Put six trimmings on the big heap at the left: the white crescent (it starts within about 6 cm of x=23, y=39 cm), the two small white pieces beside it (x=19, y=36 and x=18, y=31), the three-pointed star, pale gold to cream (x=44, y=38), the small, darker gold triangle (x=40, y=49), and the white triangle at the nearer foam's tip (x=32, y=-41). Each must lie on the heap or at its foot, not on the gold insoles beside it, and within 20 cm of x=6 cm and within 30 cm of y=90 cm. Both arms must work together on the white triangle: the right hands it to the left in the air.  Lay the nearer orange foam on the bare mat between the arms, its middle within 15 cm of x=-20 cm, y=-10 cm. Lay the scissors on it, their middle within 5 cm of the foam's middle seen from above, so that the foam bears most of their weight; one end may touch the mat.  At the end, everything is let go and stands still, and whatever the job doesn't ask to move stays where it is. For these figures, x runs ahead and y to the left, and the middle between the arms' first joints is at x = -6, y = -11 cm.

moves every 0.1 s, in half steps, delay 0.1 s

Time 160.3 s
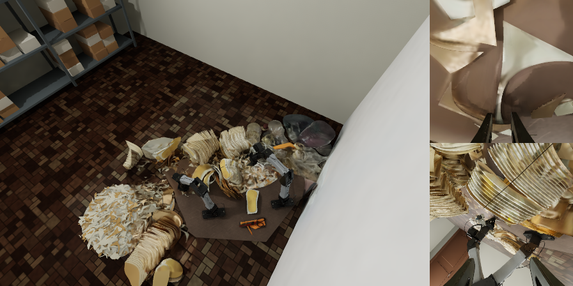C556 R559925483433574499557550434062 L422990449500600498599500488022

L494500501500498502500
L493500503
L493500503
L491500504
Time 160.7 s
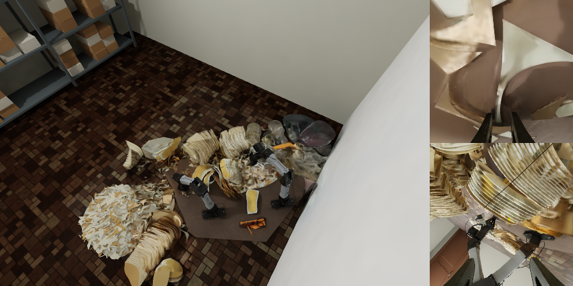C556 R559925483433574499557550434062 L422990448500600498599499488022

L491498504
L491504502
L491510502500498502500
L493514503
L493512503
L493512503
L493512503
L493512503
L493512503
L493512503
L493512503
L493512503
L493512503498498500483
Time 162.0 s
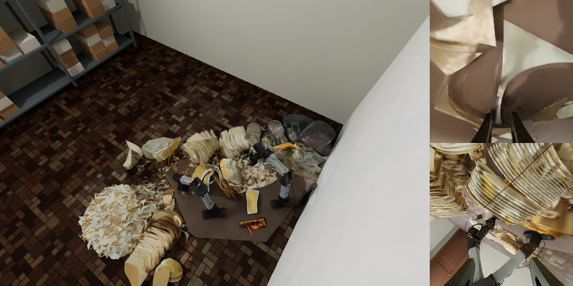C556 R559925483433574499557550434062 L422991448500600497599499488022

L494512501498498500483
L496510501498498500493
L496508501
L496508501
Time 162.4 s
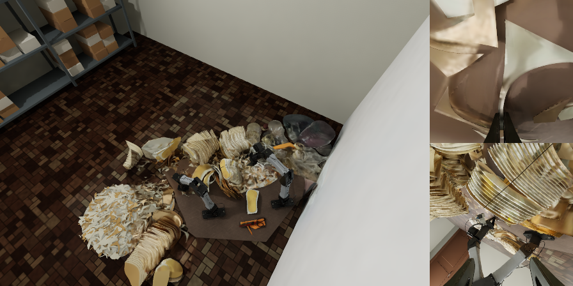C556 R559925483433574499557550434062 L421991448500600497599499488006

L496508501
L502504500500500502506
L508500500
L515500499
L521500498
L521494498502500502500
